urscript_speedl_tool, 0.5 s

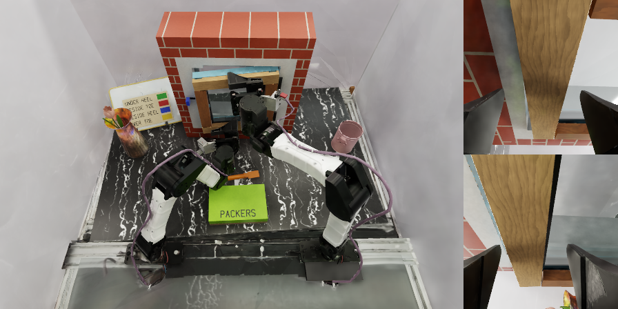R -13 608 636, -7 1 100, 8 100 -1, 79. L -21 841 639, -5 0 100, -6 -100 0, 89. Camera 964, -3 85 52, 100 4 0

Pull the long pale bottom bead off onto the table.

speedl(in_tool([-0.001, 0.000, 0.000, 0.01, 0.01, 0.00]), a=5) # right
rq_move(28) # right
speedl(in_tool([0.000, 0.000, 0.000, 0.00, 0.00, 0.00]), a=5) # left
rq_move(0) # left
